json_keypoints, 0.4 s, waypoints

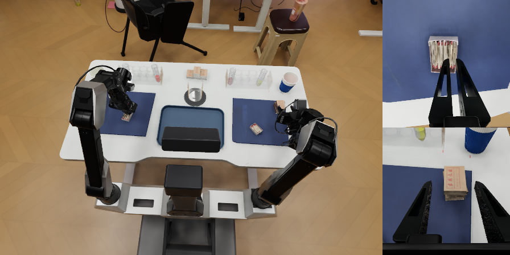R 365 -435 92, 93 3 -37, 4 -100 0, 51. L 349 283 42, 8 -2 -100, -23 -97 0, 7. Camera -177 -21 909, 47 1 -88, 2 -100 1
{"right": {"points": [253.6, -438.8, 136.4, 363.8, -399.3, 92.2, 366.3, -470.4, 92.1]}, "left": {"points": [339.1, 285.2, 162.0, 346.1, 269.6, 42.4, 352.3, 295.8, 42.4]}}

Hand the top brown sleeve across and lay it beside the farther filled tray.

{"right": {"points": [253.7, -438.6, 136.5, 363.9, -398.9, 92.2, 366.4, -470.5, 92.2]}, "left": {"points": [304.1, 272.5, 189.0, 326.4, 253.4, 71.9, 332.7, 278.7, 71.9]}}
